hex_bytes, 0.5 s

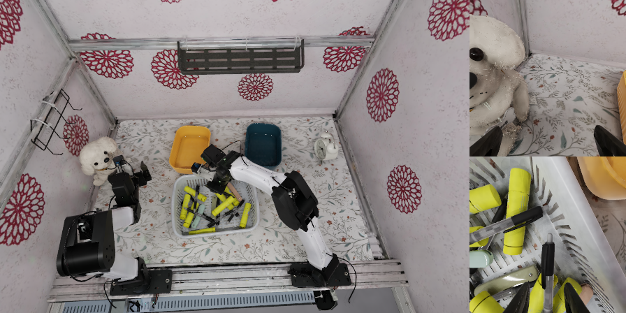R -74 883 442, -30 95 12, 39 1 92, 34. L -402 820 493, -31 30 90, 94 -1 33, 92. Camera 951, 1 83 55, 100 -1 0

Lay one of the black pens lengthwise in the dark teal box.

7CE7EA8C68217CE7F8A4B800800800800800800000
